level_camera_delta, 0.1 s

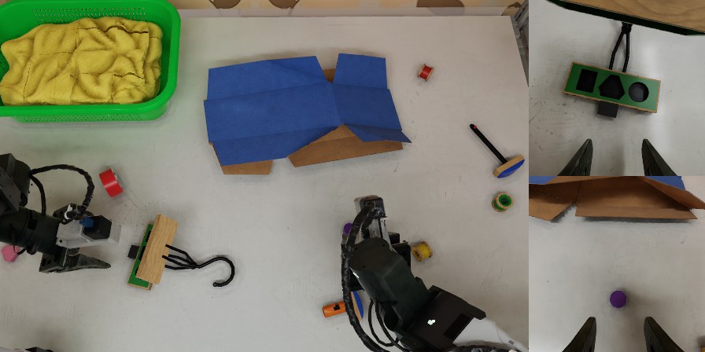R 151 774 221, -14 67 73, 98 -1 19, 44. L -274 792 204, 65 75 -7, -3 -6 -100, 45. Camera 834, -1 92 40, 100 1 0

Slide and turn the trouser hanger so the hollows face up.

R501513493495498500501 L506492507505500495499
